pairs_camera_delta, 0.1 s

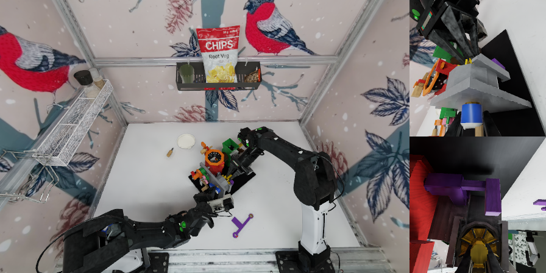R 112 178 754, -60 74 29, 60 66 -44, 15. L 41 228 711, 46 -42 79, 42 88 22, 22. Camera 798, -1 -65 -76

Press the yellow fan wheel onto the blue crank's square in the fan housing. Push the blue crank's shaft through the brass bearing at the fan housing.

R: position x=-4 y=+2 z=-2 rotation rx=+0.3 ry=-0.1 rz=+0.1 grip=-15 | L: rotation rx=-0.1 ry=+0.1 rz=+0.0 grip=-22
